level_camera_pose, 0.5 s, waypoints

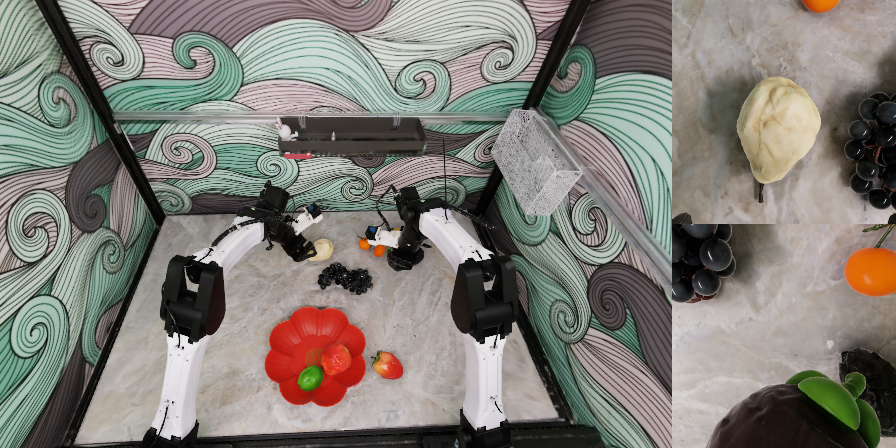R 198 772 587, -6 98 18, 38 -14 91, 58. L -73 770 640, 51 79 35, 56 1 -83, 87. Camera 886, 2 73 68, 100 -2 0
R549693397494598518538486591058 L482693410551579535556501417087

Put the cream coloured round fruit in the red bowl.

R549693397494598518538486591017 L480694412551579532554500416087
